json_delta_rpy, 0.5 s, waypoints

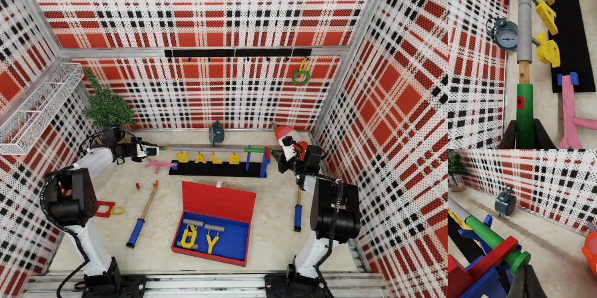R 472 -283 152, 76 59 -27, 62 -79 0, 0. L 506 241 147, 55 -65 -53, -68 3 -73, 18. Camera -124 -61 882, 65 -1 -76, -1 -100 0

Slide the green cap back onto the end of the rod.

{"right": {"position": {"x": 0.1, "y": -0.1, "z": 0.2}, "rotation": {"roll": 0.0, "pitch": -0.1, "yaw": 0.0}}, "left": {"position": {"x": -0.5, "y": -5.8, "z": 1.1}, "rotation": {"roll": 0.7, "pitch": -0.1, "yaw": 0.7}, "grip": 0.14}}
